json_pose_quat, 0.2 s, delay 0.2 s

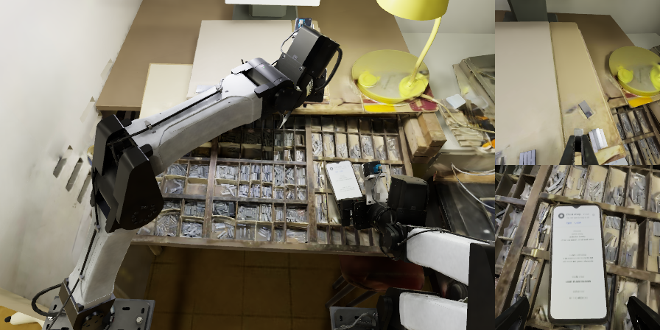R 284 -278 47, 71 14 -69, 20 -98 0, 94. L 452 -117 283, 82 -25 -51, -22 -97 12, 8. Camera -104 -12 736, 58 1 -82, 3 -100 1
{"right": {"position": [0.284, -0.278, 0.047], "rotation": [0.040, -0.914, -0.091, -0.393], "gripper": 0.094}, "left": {"position": [0.452, -0.117, 0.283], "rotation": [0.104, 0.867, -0.066, 0.483], "gripper": 0.008}}

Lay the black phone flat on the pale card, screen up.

{"right": {"position": [0.295, -0.275, 0.025], "rotation": [0.031, -0.907, -0.101, -0.407], "gripper": 0.095}, "left": {"position": [0.450, -0.119, 0.276], "rotation": [0.106, 0.866, -0.067, 0.484], "gripper": 0.006}}
